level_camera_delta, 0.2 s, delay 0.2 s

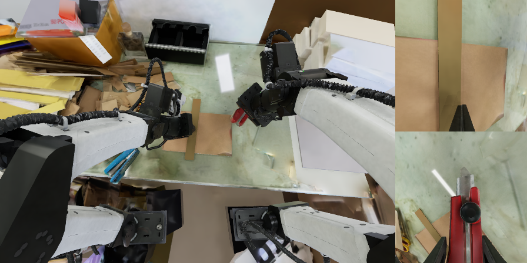R 150 468 268, -14 93 35, 67 35 -66, 41. L -15 537 237, 57 77 28, 82 -57 -7, 0. Camera 569, 0 92 39, 100 0 0

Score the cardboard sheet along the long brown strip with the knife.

R550516520507486454459 L500500500500500500500
